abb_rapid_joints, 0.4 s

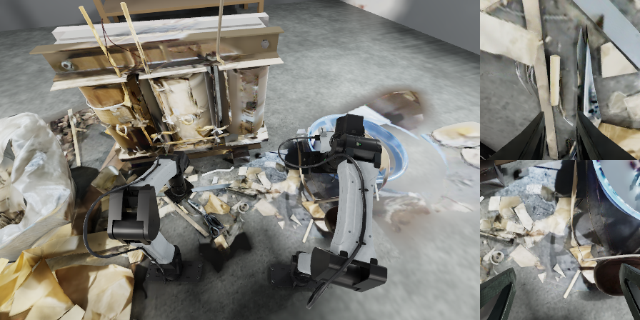R joints -12 77 99 -83 -7 -12, 278 -267 310, 49 2 -87, 3 -100 0, 98. L joints 1 92 63 -65 -3 -51, 254 242 69, -8 6 -99, 78 -62 -10, 30. Camera -126 -25 829, 63 3 -78, 4 -100 -1
T_ROB_R: MoveAbsJ [-12.0,76.8,99.0,-83.2,-7.1,-12.1], vmax, fine, tool0;
T_ROB_R: g_MoveTo 98.2;
T_ROB_L: MoveAbsJ [0.6,92.4,63.0,-65.1,-3.3,-50.6], vmax, fine, tool0;
T_ROB_L: g_MoveTo 29.7;

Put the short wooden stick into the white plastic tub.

T_ROB_L: MoveAbsJ [0.4,92.7,62.3,-65.4,-4.4,-49.7], vmax, fine, tool0;
